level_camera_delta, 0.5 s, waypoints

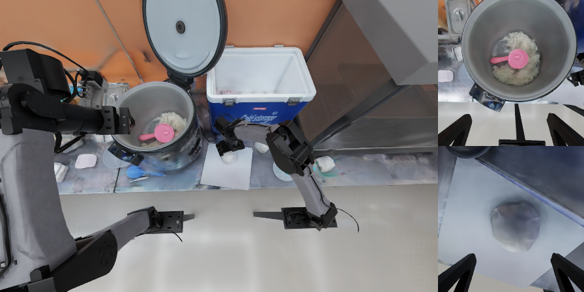R 64 787 313, -4 100 1, 94 3 34, 92. L -298 388 239, -3 88 47, 100 1 4, 92. Camera 882, 1 92 40, 100 -1 0

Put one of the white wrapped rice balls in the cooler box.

R500562500498501496500
